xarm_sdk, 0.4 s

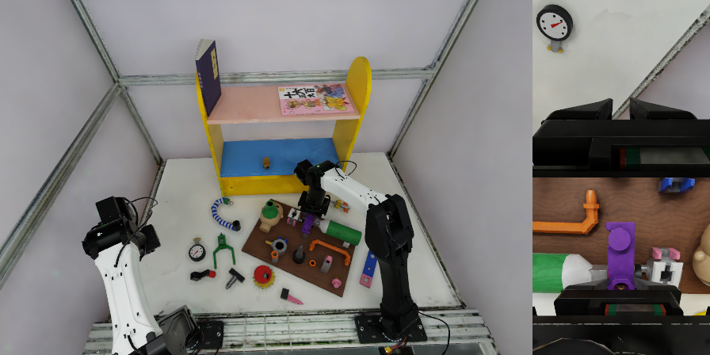R 364 -109 83, 2 0 -100, 43 90 1, 30. L 198 416 216, 35 21 -91, -48 88 2, 17. Camera -118 62 877, 65 -1 -76, -3 -100 -2
right.set_servo_cartesian([364.0, -108.8, 83.4, 179.4, 0.7, 154.5])
right.set_gripper_position(277)
left.set_servo_cartesian([197.7, 416.3, 216.1, 178.4, 23.9, -152.0])
left.set_gripper_position(151)

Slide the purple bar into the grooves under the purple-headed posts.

right.set_servo_cartesian([347.5, -136.1, 80.4, 185.4, -0.4, 151.7])
right.set_gripper_position(162)
left.set_servo_cartesian([197.8, 416.1, 216.0, 178.5, 23.9, -152.1])
left.set_gripper_position(143)
